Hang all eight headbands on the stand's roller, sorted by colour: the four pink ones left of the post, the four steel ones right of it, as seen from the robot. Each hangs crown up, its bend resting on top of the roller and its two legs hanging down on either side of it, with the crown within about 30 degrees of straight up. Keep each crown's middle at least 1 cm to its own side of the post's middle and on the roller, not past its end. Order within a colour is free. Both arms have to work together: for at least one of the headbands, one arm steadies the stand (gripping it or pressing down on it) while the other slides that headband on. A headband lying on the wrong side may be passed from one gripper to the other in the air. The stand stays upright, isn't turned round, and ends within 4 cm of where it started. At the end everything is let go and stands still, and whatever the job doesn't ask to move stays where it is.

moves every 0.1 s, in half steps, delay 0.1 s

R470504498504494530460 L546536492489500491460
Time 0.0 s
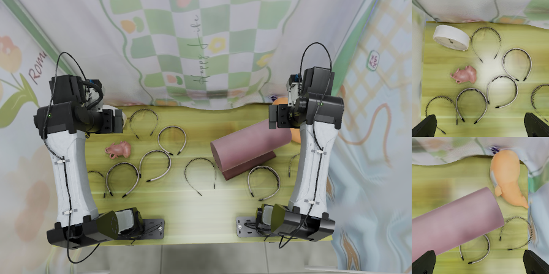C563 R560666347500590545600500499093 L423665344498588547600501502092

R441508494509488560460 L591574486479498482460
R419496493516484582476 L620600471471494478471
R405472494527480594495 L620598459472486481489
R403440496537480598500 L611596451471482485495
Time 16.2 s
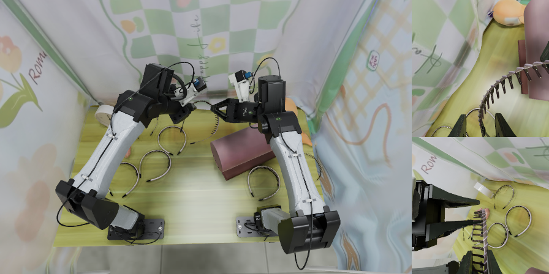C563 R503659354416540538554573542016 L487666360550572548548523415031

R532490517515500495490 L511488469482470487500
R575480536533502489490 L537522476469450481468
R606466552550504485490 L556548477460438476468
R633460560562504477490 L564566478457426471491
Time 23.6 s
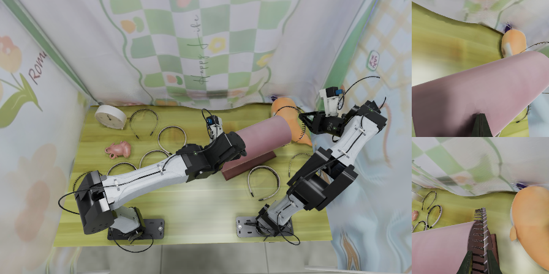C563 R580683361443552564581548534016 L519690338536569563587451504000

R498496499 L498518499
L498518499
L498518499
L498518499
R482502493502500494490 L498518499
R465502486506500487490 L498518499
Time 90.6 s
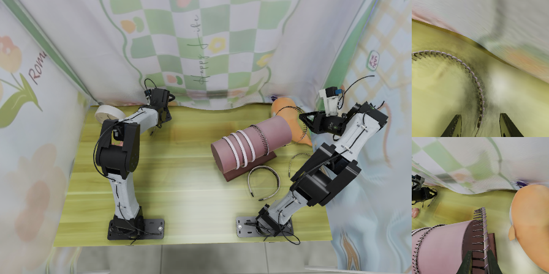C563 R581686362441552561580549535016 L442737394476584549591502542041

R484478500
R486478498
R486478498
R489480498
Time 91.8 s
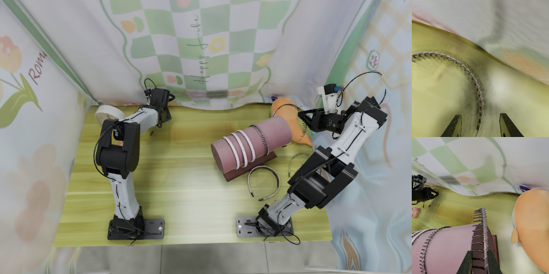C563 R578682362442553562581545538016 L442737395476583550591501542041

R451514471511502469490 L494520510
R455526469510502467490 L495518512
R460536470510504464490 L498516511
R460548470506504468490 L498514509
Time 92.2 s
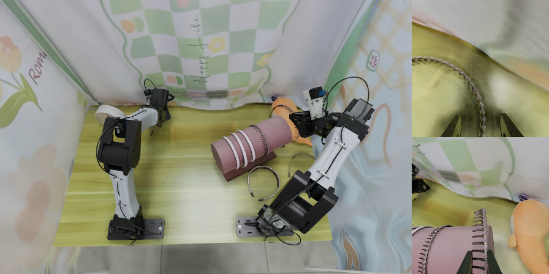C563 R569680358453555569588520543016 L441740397475583549590501544041

R455556469504506471490 L499512507
R451558468497506482490 L502512501
R446556464494508489490 L503512497496504502500
R452550469491508495490 L502512494494504500500
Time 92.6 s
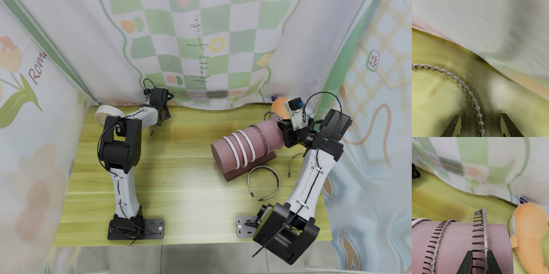C563 R559683353462556574589502545016 L440741399475583550590500544041

R458546472490508499490 L502512494494504500500
R482540484490510502490 L504512493494506500500
R500536494490508502490 L504512493494506500500
R510532501490508502490 L502512491494504500500
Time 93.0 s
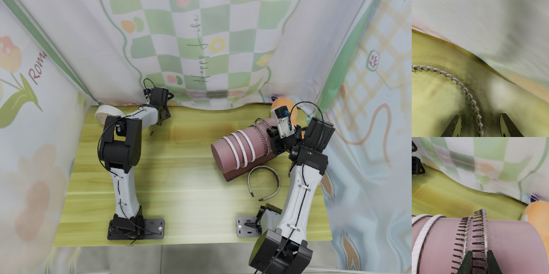C563 R551686349463556574590500545016 L440741399475582551590501544041

R507532501492506501490 L504512493496504499500
R507532501493504499490 L504512493
R507532501493504499490 L504512493
R507524501493502499490 L502512491
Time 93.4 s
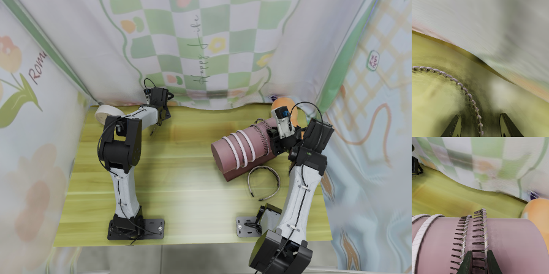C563 R552687349464557574590501543016 L440741399475582551590501543041

R504516501 L501510493
R504510501 L502510491
R503506500 L501510493
L501510493
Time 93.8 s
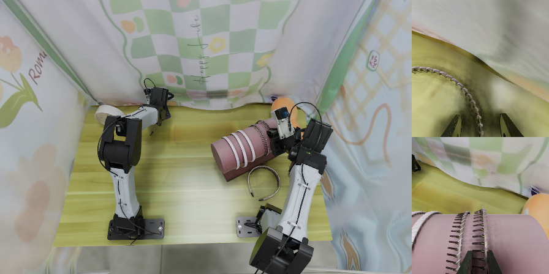C563 R552689349465559573591502542016 L440741399475582551590501543041

L501510493
L502510491
L501510493
L501510493
R500498497500500500514 L502510491496500499460
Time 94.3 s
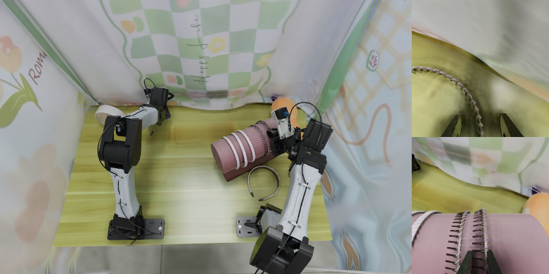C563 R552690349465559572591503542016 L440741399475582551590501543041

R502494494500500500511 L502510491496500499460
R503478484499500504508 L501510493497500500484
R505462476499500507500 L501510493
R493424478498504524521 L501502493
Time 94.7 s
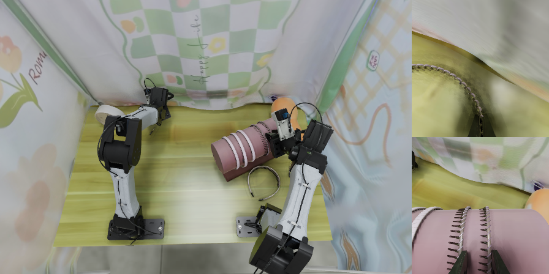C563 R552691347464562570591506541027 L440741399475583551590501543004

R478394486496506539522 L501496493
R460374494487510560511 L508466494498502499497
R450372499477514578500 L512434495
R443372499470518587500 L542396494510512495497
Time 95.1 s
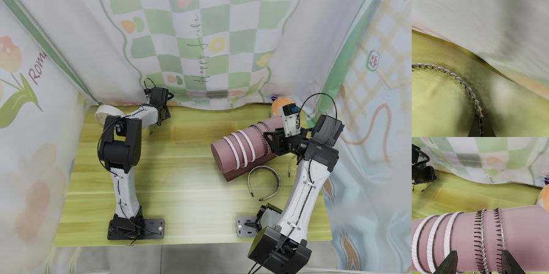C563 R549678343455560566589528536047 L440741398475584548590503543004

R437370496463518592500 L572360502522520490497
R454402498475514566500 L606328499534528485497
R470436501489508541500 L631314489538536483497
R483464498495504522500 L637320470537538482497
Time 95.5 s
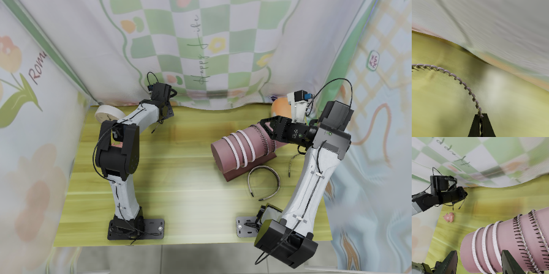C563 R544664343440552561575564519047 L450728395483584552594498534004

R487472497498500514500 L630338451533540483497
R489474498501498508500 L623348434531540482497
R490474499503498505500 L616350423530540481497
R493480499 L611350411531542479497
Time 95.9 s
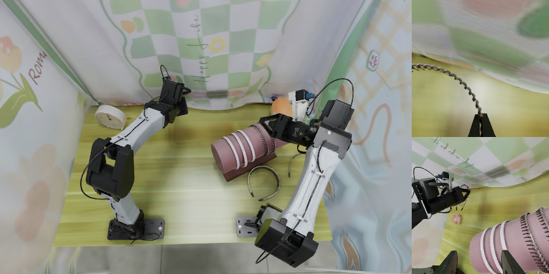C563 R543662343438549561571569517047 L470706388503576564598486512004

R494488498 L608350403531544476497
R497494497 L607360394532548475497
L610370391533554473497
L618386388537562469497
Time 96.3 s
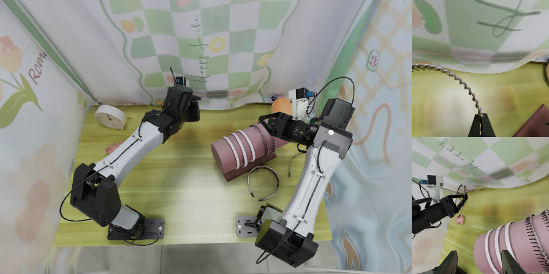C563 R542660343437548561570570518047 L488688373527566570596475486004

L625396386541570464497
L621406369543576466497
L613412357544580467497
L592416357542574470497
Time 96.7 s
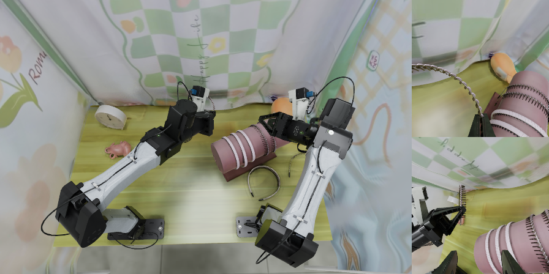C563 R542660343437548561569570518047 L508675357562544565579466449004

L571418363540568471497
L540436402530546481497
L517452438519526487497
L504460464512512492497
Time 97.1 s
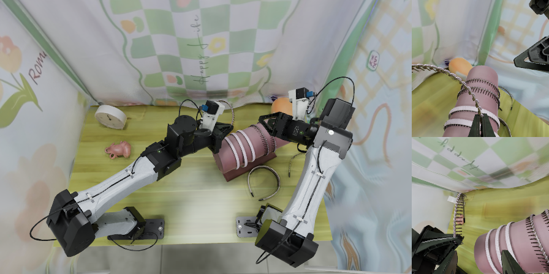C563 R542660343437548561569570518047 L519669341583527548555468423004

L499460473511508491497
L500458476511506491497
L498458477511506491497
L497464482509504492497
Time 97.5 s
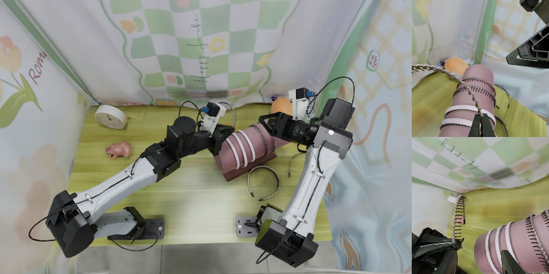C563 R542660343437548561569570518047 L520668339585525546552468421004

L498478490505502494497
L501492496
hold
hold
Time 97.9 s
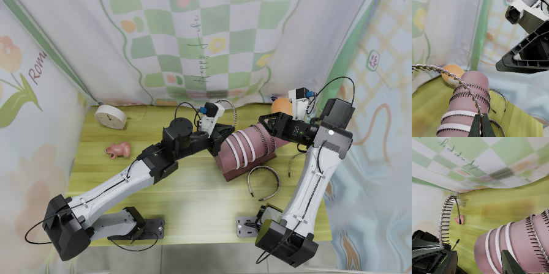C563 R542660343437548561569570518047 L520664337587521546550470419004

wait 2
R469486499500504500500
R436474498499508502500
R423474497495514506500
R431494501483520514500
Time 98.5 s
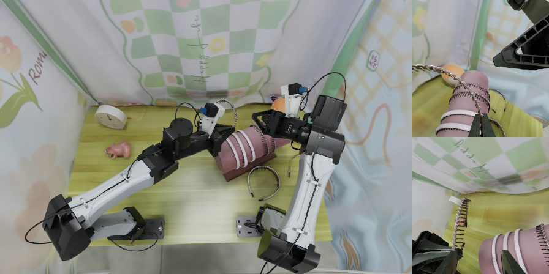C563 R534654343436545563572564527047 L520664337587521546550470419004

R454530526473524516500
R468552544473524513500
R479560548475522510500
R482560545479518506500
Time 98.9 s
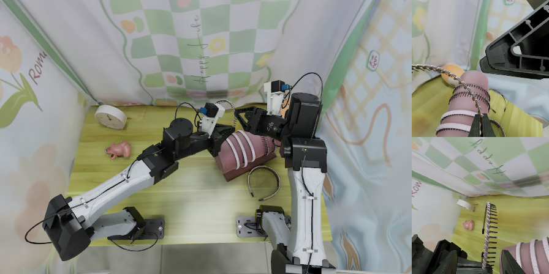C563 R523652345436543564569568524047 L520664337587521546550470419004

R494550534482516503500
R502542523485514503500
R508532515489510501500
R505528512490508502500
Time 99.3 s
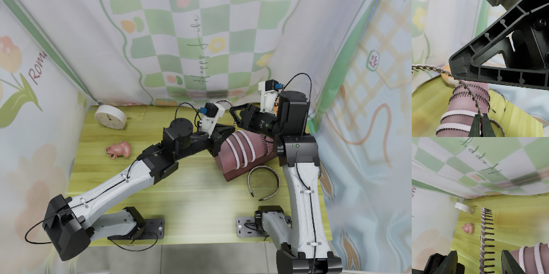C563 R521656348438545565569570518047 L520664337587521545550470419004

R505528510492506501500
R505528510492506501500
R503522508493504499500
R500512506
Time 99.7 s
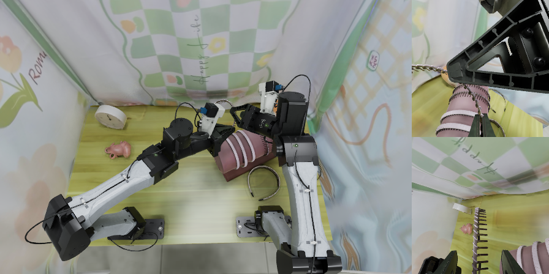C563 R521658349440546565570570515047 L520664337587521545550470419004

R500506503
hold
hold
hold
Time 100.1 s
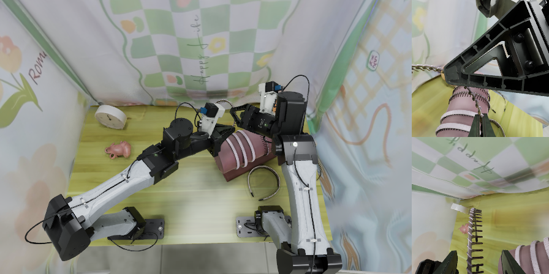C563 R521659350440547565570570513047 L520664337587521545550469419004

hold
R500500500500500500460
R500500500500500500460
R500500500500500500474
R502502501500502500485
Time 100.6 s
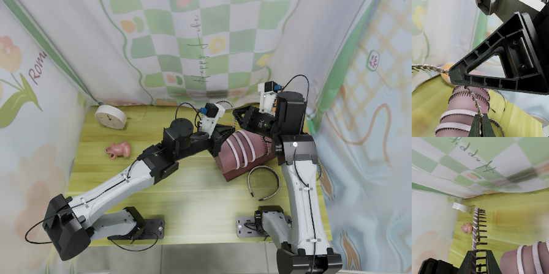C563 R521659349439547564569571514016 L520664337587521545550469419004

R502502501500502500485
R502502501500500500485
hold
hold
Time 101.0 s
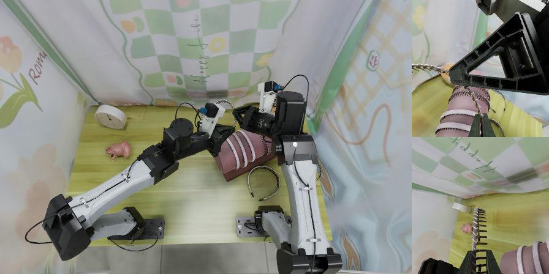C563 R521659350439546564569571514016 L520664337586521546550469419004

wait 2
L494498498502500501529
L490496496502500501529
R500498500 L466490484500500500518
R501494498 L440484472
R516484503504500495490 L420478458
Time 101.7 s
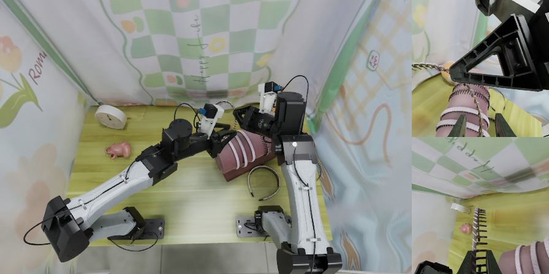C563 R521660350440547564570571513016 L518664336586522545550469419031

R532476506508498491490 L414476455
R569448515521498481490 L445488466503504500516
R596418520535494472490 L476500482502504501516
R620410527547490461490 L495514493499504504507
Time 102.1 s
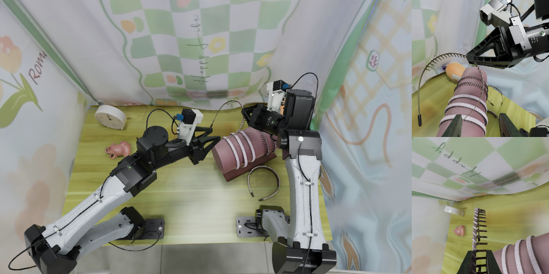C563 R531659352446551567574567508016 L506658330586519547551469419043

R627416530553486451490 L497520497496504505500
R634440534554484438490 L497516500
R637456534551482428490 L497514500
R637486528544478422490 L498512499
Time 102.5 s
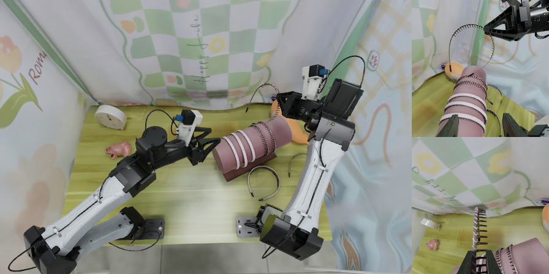C563 R556651359460548578587546516016 L506659330587520546550469419047

R636506523536476418490 L498508499
R620542514520470430490 L500504500
R608568506509466444490
R582598497497464473490
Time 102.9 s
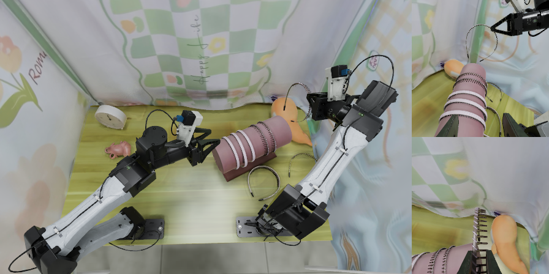C563 R580659362471552580596515524016 L506660329587521545549469419047

R563614491491464495490
R538598490495468509490
R522576493500474516490
R507528498509482508490
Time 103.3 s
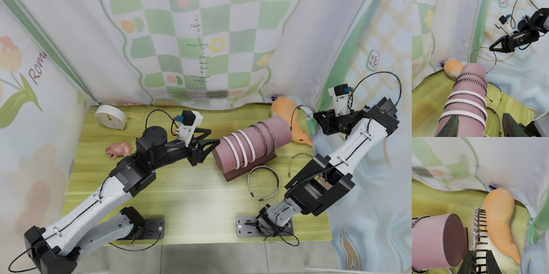C563 R591682359460561568591523534015 L506660329587521545549469419047

R500498503513488503490
R496480505514492499490
R496480505511494502490
R497482503510496504490
